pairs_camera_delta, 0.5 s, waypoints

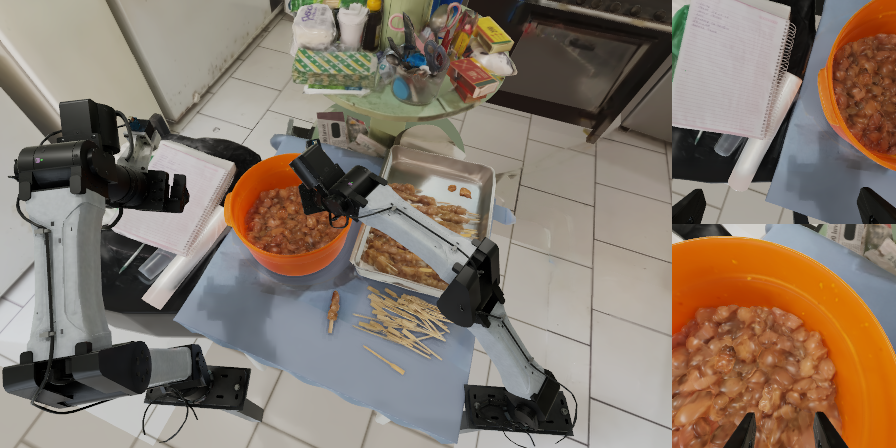R -41 -72 848, -21 -13 97, 96 -23 18, 37. L -326 -52 675, 0 6 100, 100 7 0, 95. Camera 853, 1 -53 -85

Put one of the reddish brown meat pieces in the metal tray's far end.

R: position x=-27 y=+41 z=+70 rotation rx=-2.0 ry=+3.0 rz=-0.7 grip=-1 | L: position x=+0 y=+0 z=+0
